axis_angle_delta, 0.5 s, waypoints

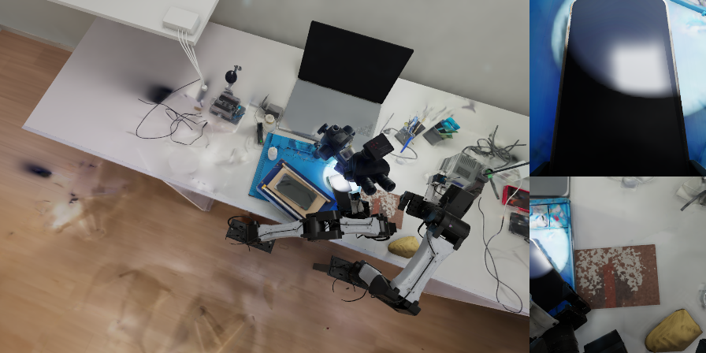R 281 -278 300, 47 0 -88, -1 -100 -1, 95. L 271 -121 30, 59 43 -68, 59 -81 0, 85. Camera -64 145 1220, 27 10 -96, 34 -94 0

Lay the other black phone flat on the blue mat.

right position: 0.0 0.0 0.0
left position: -0.1 0.3 -1.2; rotation: -0.98 0.21 0.02 0.1; gripper: 4.9
